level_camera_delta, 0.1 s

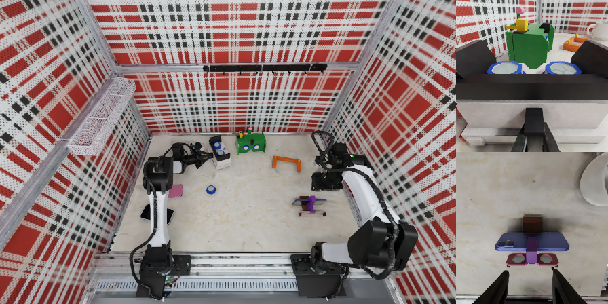R 387 716 383, 1 99 17, 100 -1 1, 42. L -108 840 658, 92 16 36, 37 -1 -93, 16. Camera 885, 0 77 63, 100 0 0

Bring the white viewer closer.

R500500500500500500499 L498436468501504499484
